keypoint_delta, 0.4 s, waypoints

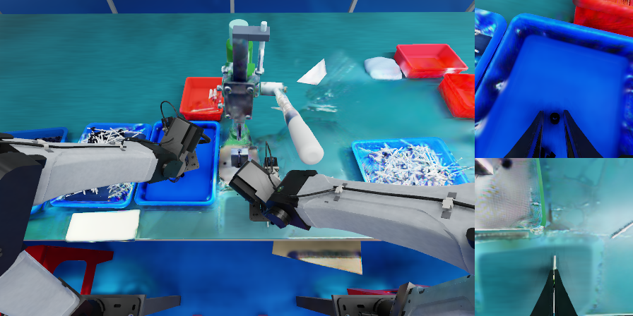R 78 562 189, 2 94 33, 100 -1 -1, 3. L -171 560 332, -16 81 56, 96 0 28, 30. Camera 580, 0 86 51, 100 0 0

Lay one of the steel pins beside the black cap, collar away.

R500502501504500498495500498 L501501499495500498504500500
